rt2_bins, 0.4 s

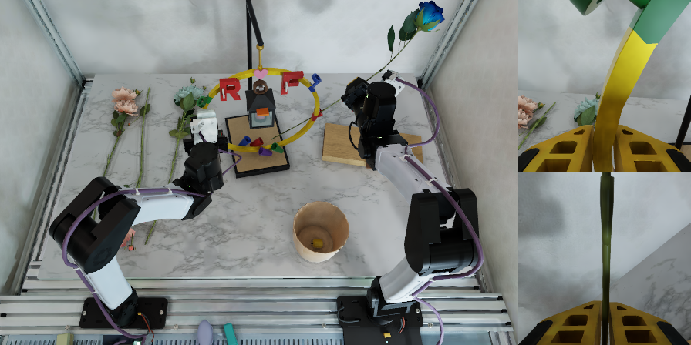R 506 -268 245, 97 -1 -24, -17 -72 -67, 4. L 423 121 213, 99 16 -1, 16 -99 -4, 11. Camera -158 -9 950, 50 -1 -87, -1 -100 1

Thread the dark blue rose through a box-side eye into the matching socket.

0 126 137 122 127 127 128 255 128 128 128 128 128 128 255
